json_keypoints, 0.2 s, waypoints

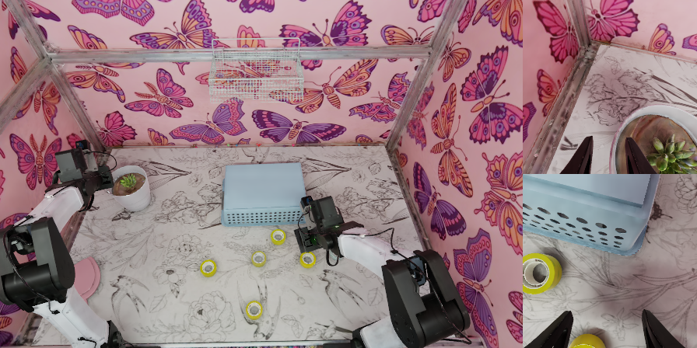R 321 -200 47, 47 16 -87, 31 -95 0, 68. L 489 444 150, 75 19 -63, 25 -97 1, 32. Camera -125 -51 892, 63 -1 -77, -2 -100 0
{"right": {"points": [264.5, -219.0, 151.2, 307.6, -158.6, 47.3, 335.1, -241.8, 47.2]}, "left": {"points": [399.1, 421.5, 226.0, 495.6, 419.3, 150.2, 482.6, 469.6, 149.9]}}

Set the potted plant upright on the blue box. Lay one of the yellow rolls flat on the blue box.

{"right": {"points": [229.4, -217.4, 160.4, 270.5, -154.2, 57.1, 302.4, -236.5, 57.2]}, "left": {"points": [399.2, 421.6, 226.1, 495.7, 419.1, 150.2, 482.6, 469.9, 149.9]}}
